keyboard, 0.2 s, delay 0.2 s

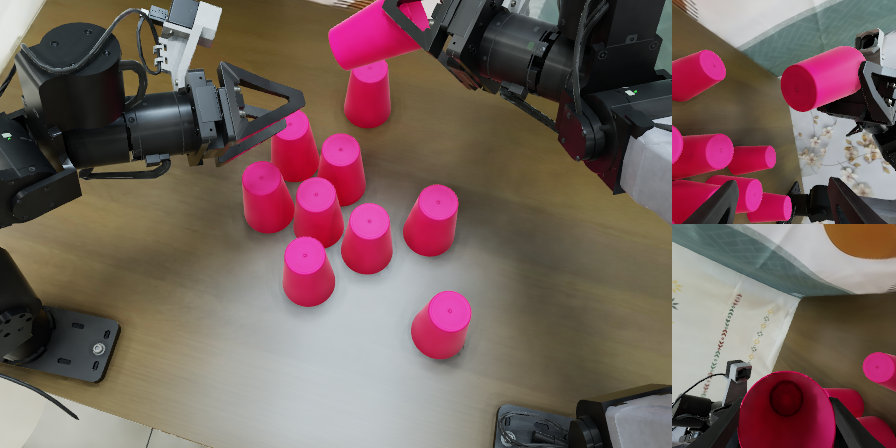R 67 469 414, -75 29 60, 50 84 23, 61. L -57 518 345, 92 25 30, 33 -91 -26, 65. Camera 705, -1 92 40, 100 1 0

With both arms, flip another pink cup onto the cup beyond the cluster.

R> a5 f3 w11 i2 q2 l8 x1 L> a4 f10 s2 i4 e4 j6 x1
